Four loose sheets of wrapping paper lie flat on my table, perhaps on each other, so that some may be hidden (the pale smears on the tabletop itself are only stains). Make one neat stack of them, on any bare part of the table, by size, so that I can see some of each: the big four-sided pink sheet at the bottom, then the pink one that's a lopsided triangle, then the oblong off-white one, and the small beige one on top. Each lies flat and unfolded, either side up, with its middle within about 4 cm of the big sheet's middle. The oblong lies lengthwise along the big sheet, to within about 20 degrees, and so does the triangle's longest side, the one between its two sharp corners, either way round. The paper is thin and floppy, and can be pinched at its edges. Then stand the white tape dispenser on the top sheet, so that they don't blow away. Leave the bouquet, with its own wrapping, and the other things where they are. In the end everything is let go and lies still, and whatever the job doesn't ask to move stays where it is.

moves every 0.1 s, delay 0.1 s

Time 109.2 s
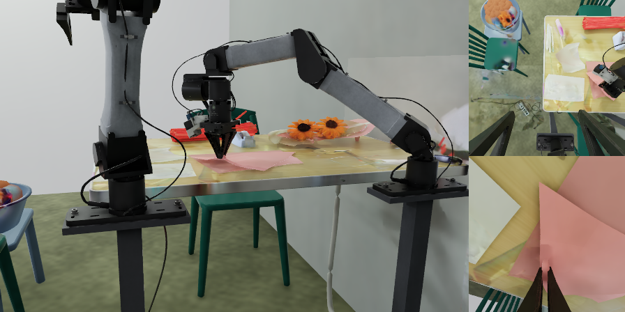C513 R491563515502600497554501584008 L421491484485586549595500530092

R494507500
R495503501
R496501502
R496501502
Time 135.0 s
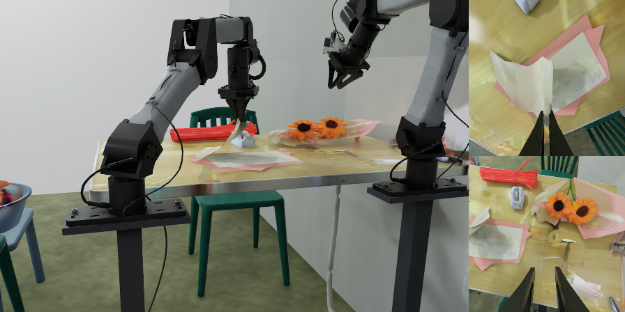C513 R571516545473580553590501544031 L505542534504599511596499471008

L528501498505490500493
L532505498505490500493
L528502499505493499493
L528507499505495499493
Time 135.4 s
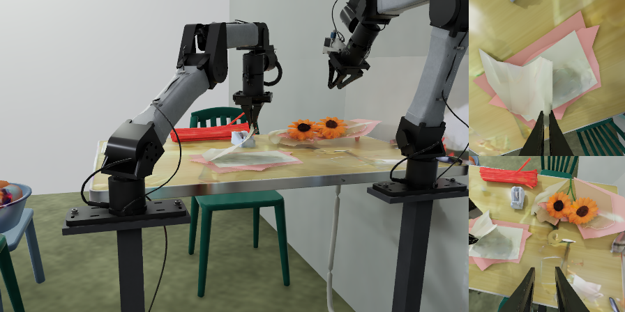C513 R571516545473580553590501544031 L514546530502599511598500480008

L527510501506496499493
L525516497504497500493
L519510496503498500493
L515509498503499500493
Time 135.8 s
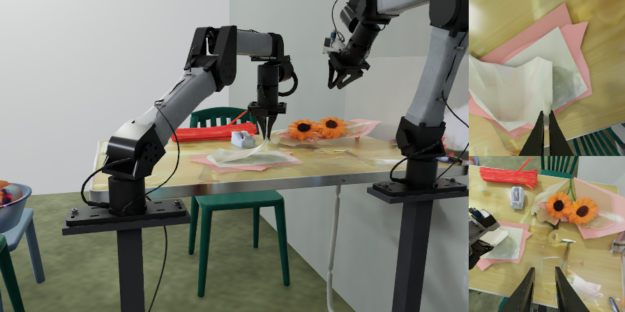C513 R571516545473580553590501544031 L523553529502599513598500483008

L510508502504499500493
L507509503504499500493
L506506502504499500493
L507500502504499500493
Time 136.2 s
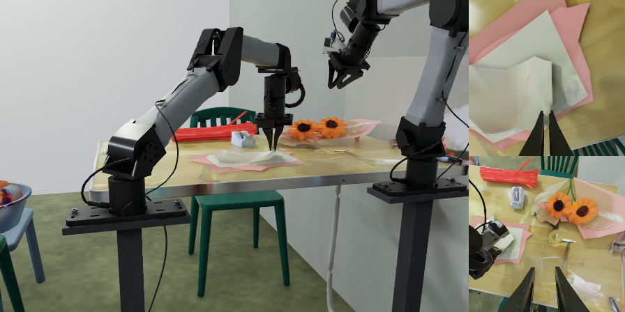C513 R571516545473580553590501544031 L527560527502599512599500483008

L506494503505500499493
L506493505505500499493
L505493504504500499493
L506491506505500499493
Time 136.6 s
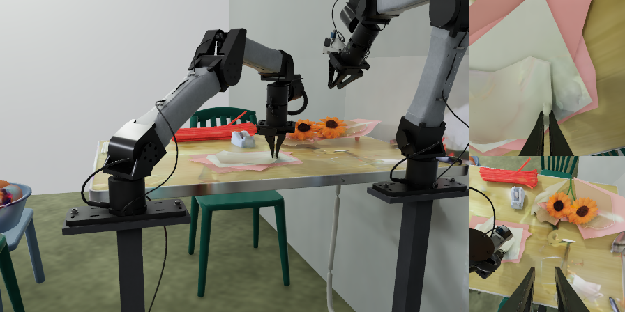C513 R571516545473580553590501544031 L528564526501599512599501484008

L507494505505500499493
L506494505504500499493
L503493504503500499493
L503492504503501499493
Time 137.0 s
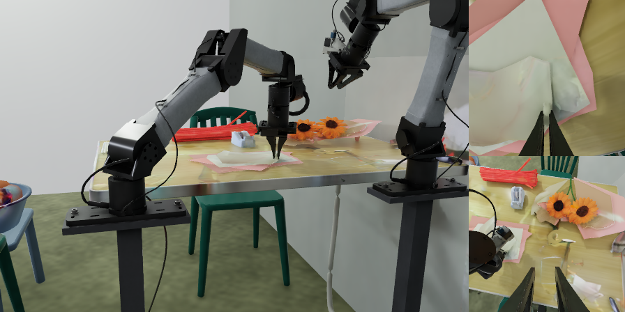C513 R571516545473580553590501544031 L529565526501599513599501484008

L503492504503501499493
L503492504503501499493
L503492504503500499493
L503492504503501499493
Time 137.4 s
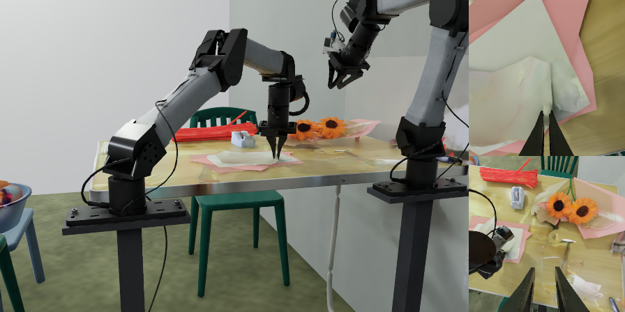C513 R571516545473580553590501544031 L529565526501599513599501484008

L503492504503500499493
L502492503
L502493503
L501493503
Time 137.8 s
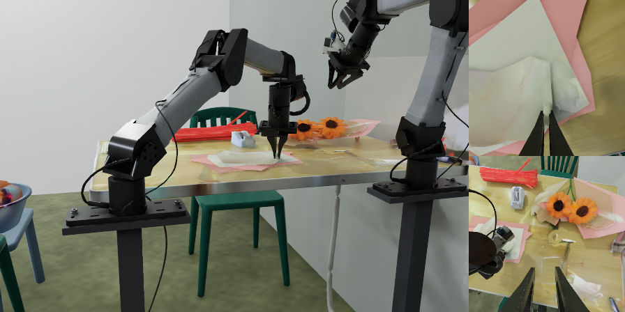C513 R571516545473580553590501544031 L530565527501599514599501484008

L501493503
L501493502
L501493502
L501494502
L501494502
L501494502
L501494502
L501494502
L500495501
L500497500
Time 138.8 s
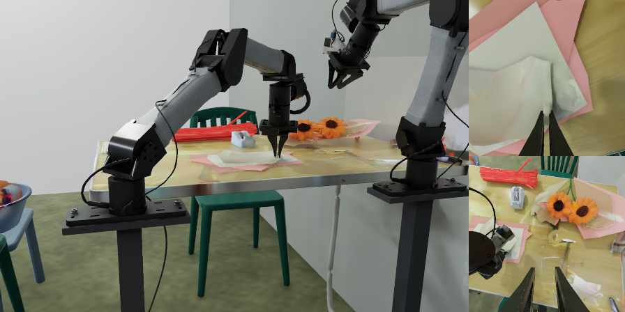C513 R571516545473580553590501544031 L530564527502599515599501484008

hold
hold
hold
hold
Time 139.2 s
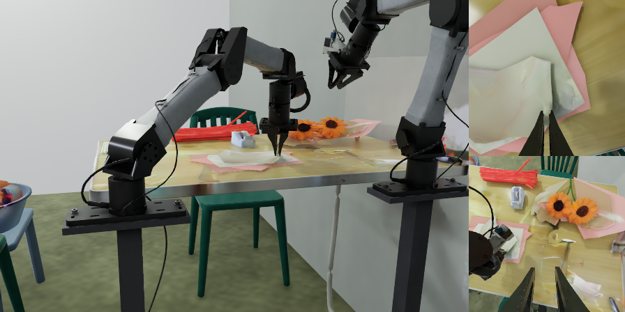C513 R571516545473580553590501544031 L530563527502599516599500484008

hold
hold
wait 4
R488505507501501500540 L496493498500501500525
R476511515501501500540 L492485496500500500525
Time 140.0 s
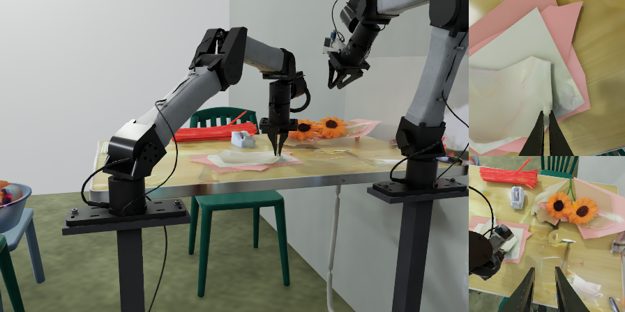C513 R571516546473580554590501544041 L530563527502599516599500484011

R476515515499502500536 L490482496500500501517
R477517513498503499518 L484475494501501501500
R477512515500504499508 L479473492501501501500
R474511517501504499500 L474470491502501501500
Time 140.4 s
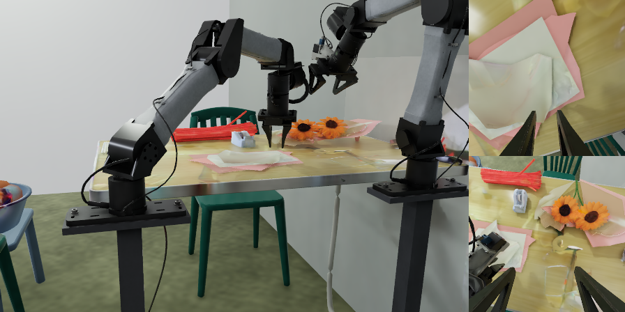C513 R563521550472580553589502545087 L528555525503598517599500484031

R474510519501504500500 L468471492503501500500
R474505522503504500500 L462475492503501501500
R473502522503504501500 L458480491502502502500
R471502522503504500500 L458484490502502502500
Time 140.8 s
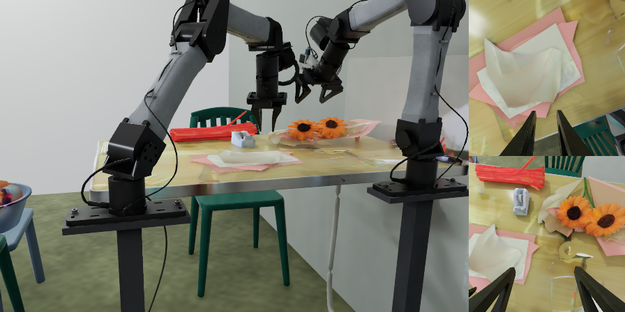C513 R555528555473581552590502544087 L520543522505598522599499485031

R471503522503504500500 L458486489502502502500
R471503522503504500500 L458487488502502502500
R472503522503505501500 L459486488502503501500
R471503523504505501500 L459487488502503501500
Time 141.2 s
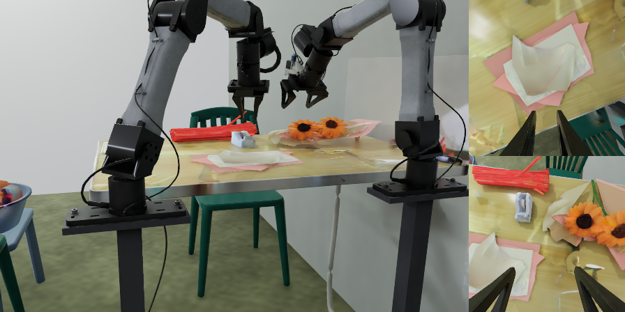C513 R545533561474581552590501543087 L508535518505597526599499485031

R470503522504504501500 L459487488502503502500
R470504522503504500500 L460488487501503501500
R470504522503504500500 L461488487501504501500
R470504523504504501500 L462489487501504501500
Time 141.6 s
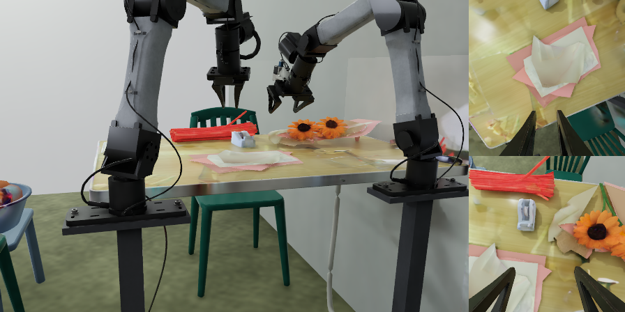C513 R537537568475581553591501542087 L495527514505595531599499485031

R469505522504504501500 L463490486500504501500
R469505522503504501500 L464490484499504501500
R469505521503503501500 L463491484499504500500
R469505521503503501500 L464491484499504500500
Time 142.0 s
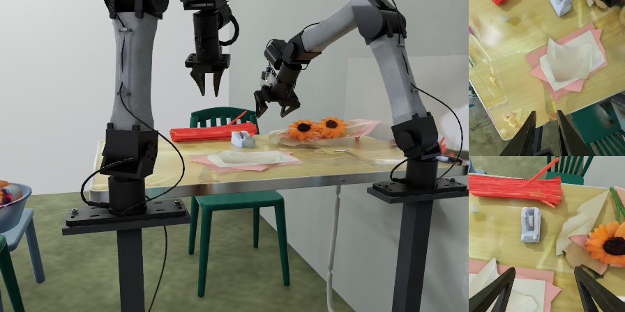C513 R527542574475580554591501540087 L482519510504593536599501486031

R469505521503503500500 L465491483499505499500
R470505519503503500500 L469493484499505499500
R479503513502503500500 L479499489498506499500
R483502510502503500500 L484502491497506499500
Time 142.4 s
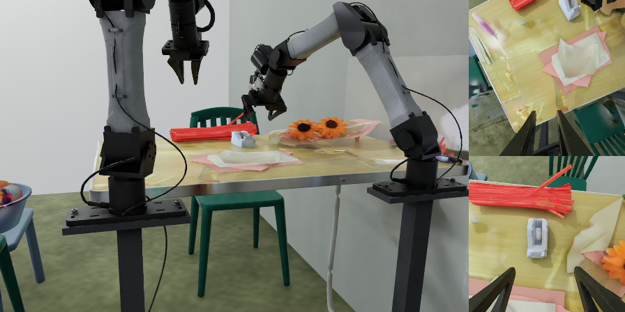C513 R518545580475579556592501540087 L470512506504592540599501486031

R484500510502503499500 L486505491496505499500
R483500510502503499500 L486504492497504499500
R484501508502503499500 L488502493498504499500
R487501506502502500500 L491504493497504499500
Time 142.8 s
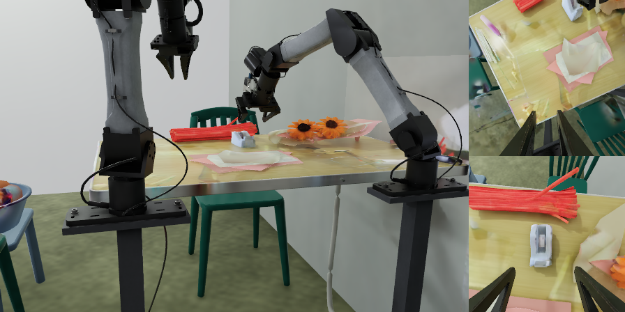C513 R514547584475579556592501539087 L465509504505591541599501485031

R489499505 L493506494497504499500
R490499505 L494506496497504499500
R489499505 L494506496497504498500
R489500504 L493506496497503498500
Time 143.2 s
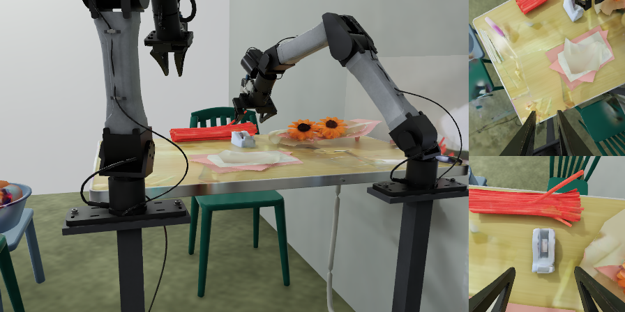C513 R512547585475579557592501538087 L462508502505591541599502484031

R489500503 L494505496497503498500
R491499502 L497506497497503499500
R494498501 L500507499497503499500
R495498501501502499500 L501507500497503498500
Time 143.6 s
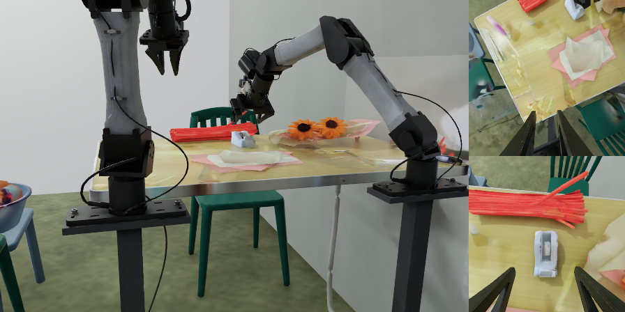C513 R510548586475579557592502538087 L460507501505591541599502484031

R495498501501502499500 L501507500497503498500
R495498501502502499500 L501507500497503498500
R497499500 L500507500498503498500
L500507501498502499500
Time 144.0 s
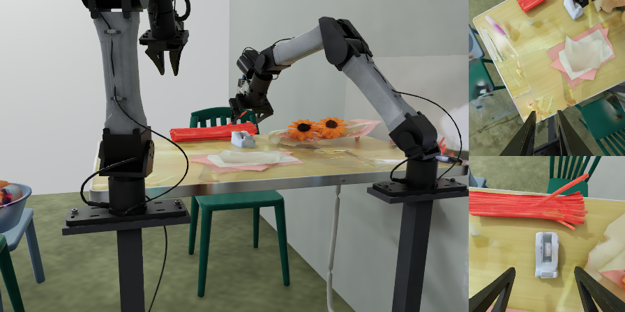C513 R509548586476578557593501538087 L460507501506591541599501483031

L501506500
L501506500
L501506500
L500506501
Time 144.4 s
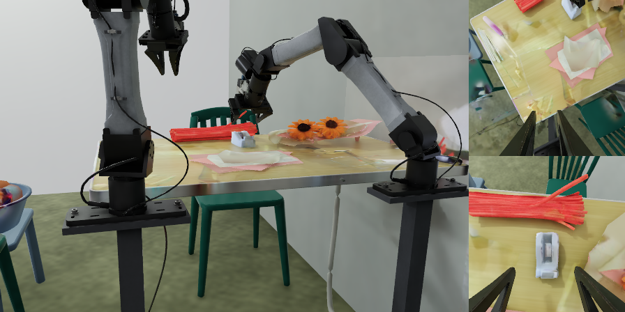C513 R509548586477578558593500537087 L460508501507591540598500481031

L500505501
L500503501
L500502501
hold
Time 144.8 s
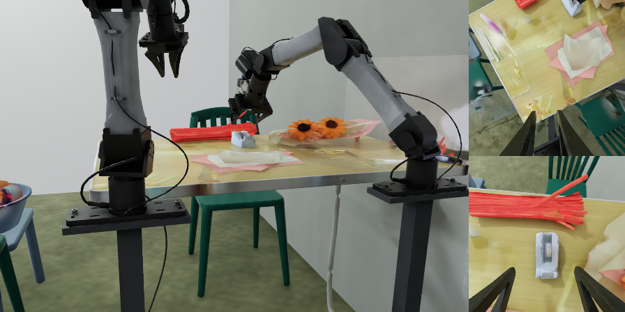C513 R509548586477578558593500537087 L460509501507592539598500481031

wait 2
R498513503
R496524507500501500500
R497525506
R498527505
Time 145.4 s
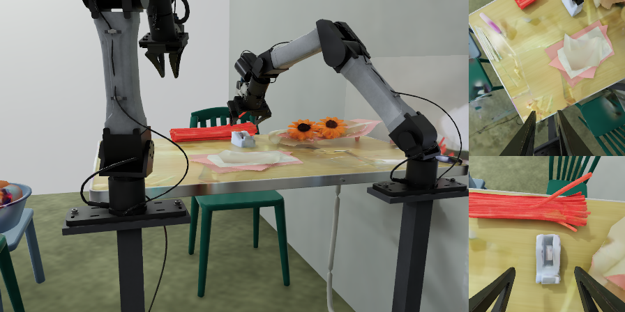C513 R508551588477578558593500537087 L460509501507592539598500481032

R497519507
R497516508
R498513506
R498510506
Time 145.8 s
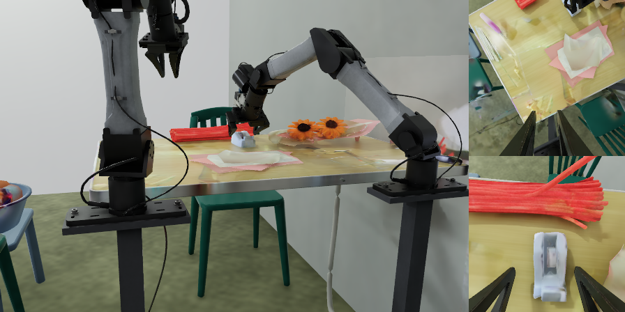C513 R507559589478579558593500537087 L460509501507592539598500481032

R497507506
R498506507
R498506506
R499507507
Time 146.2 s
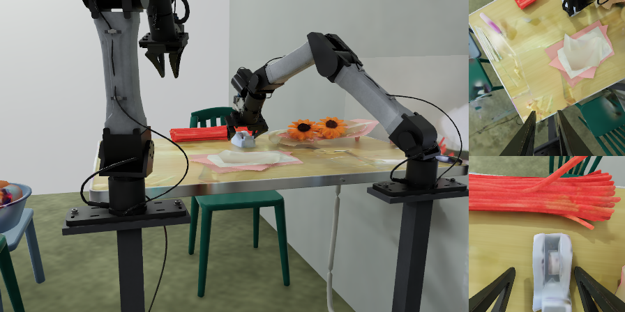C513 R506562590478579558593500537087 L460509501507592539598500481032

R499507507
R500505506
R501503505
R501500505
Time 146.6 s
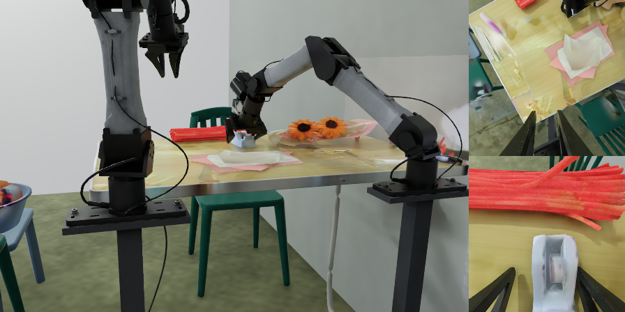C513 R506565591478579557593499537087 L460509501507592539598500481032

R501498505
R502499504
R502500504
R503501503
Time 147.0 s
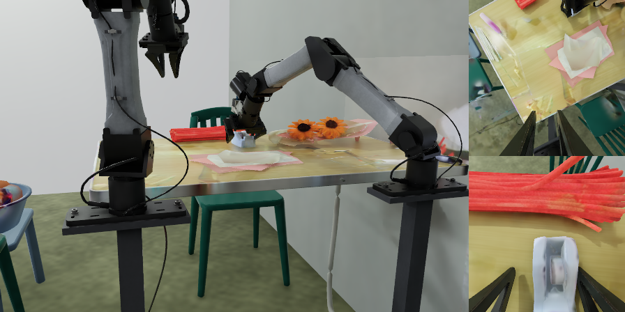C513 R505564591477578558593500537087 L460509501507592539598500481032

R503501502
R502501501
hold
hold
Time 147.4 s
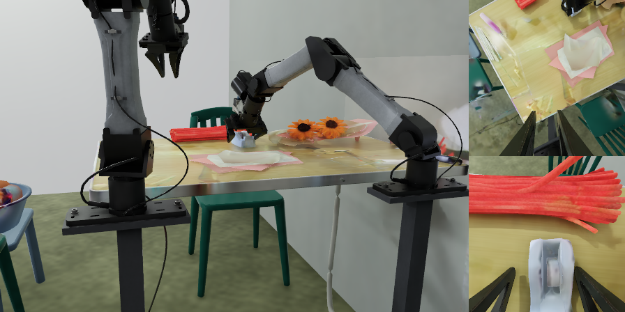C513 R506564592478578558593500536087 L460509501507592539598500481032

R500502499
R500501499
R500502499
R499502498
R500502499
R500502499
R500501499
R500502499
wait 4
R500501499499500500460
R500501499499500500460
R500500499500500500460
R499500499500500500460
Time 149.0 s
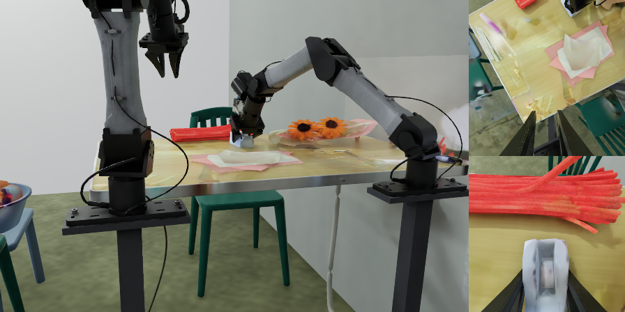C513 R506564592478578559593500536052 L460509501507592539598500481032

R500500499499500500460
R500500499499500500460
hold
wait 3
R500483490
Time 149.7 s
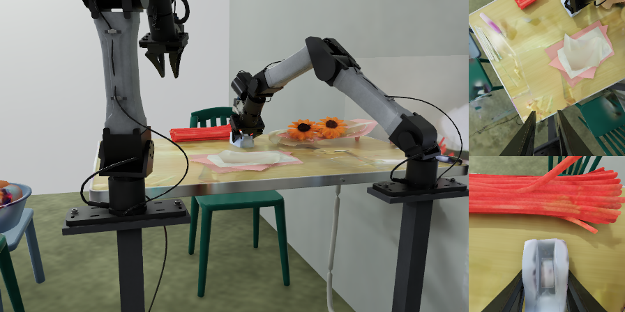C513 R506564592478578558593500536052 L460509501507592539598500481032

R501465480
R502452466
R502442457502501502490
R497442456506501505490
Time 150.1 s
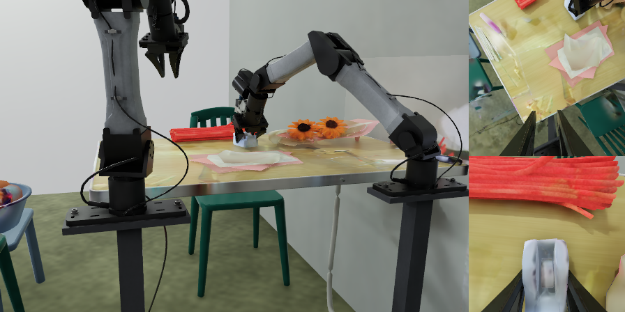C513 R509564585481583553593498537052 L460509501507592539598500481032

R496443459508502506490
R499448463509503506490
R501457477509504506490
R503461477509505505490
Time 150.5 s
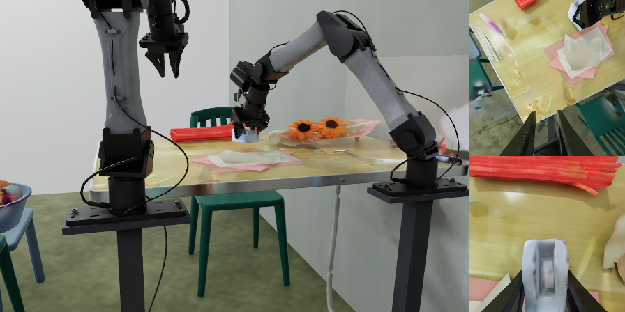C513 R508557568480584551592498539051 L460509501507592539598500481032

R503463472509505505490
R504462466508505505490
R500460475509504507490
R500460476509504507490
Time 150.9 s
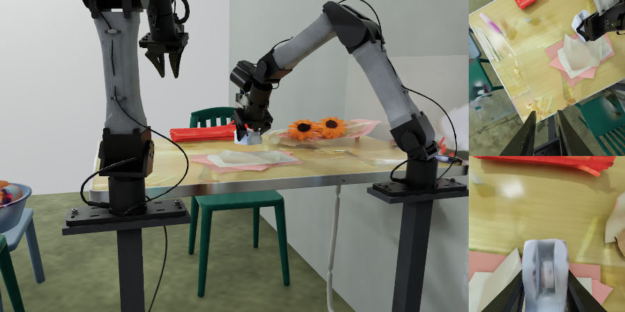C513 R510556556481584551592497539051 L460509501507592539598500481032

R502463472509504506490
R505465467508505506490
R502465475509505506490
R501475478509505507490
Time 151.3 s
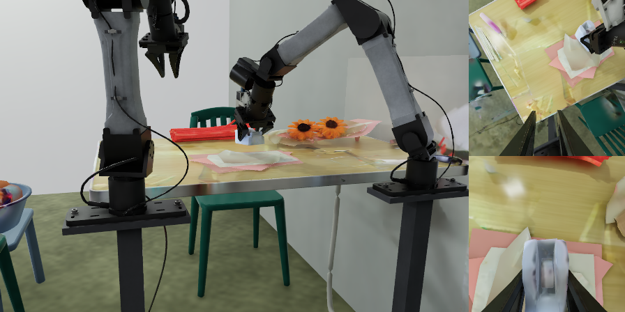C513 R510554545481584551592497540051 L460509501507592539598500481032

R503486479508505506490
R506491480507505505490
R503495487507505506490
R501493497508505507490
